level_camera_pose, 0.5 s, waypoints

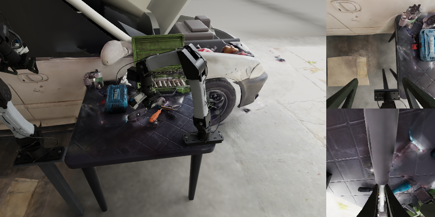R -84 631 775, 0 100 -9, -71 6 70, 15. L -650 420 782, -5 90 43, 99 0 12, 92. Camera 730, 0 64 77, 100 0 0
R479658444500600491429506570015 L338605446495590543599500512092

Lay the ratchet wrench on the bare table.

R443656425500600498401501511000
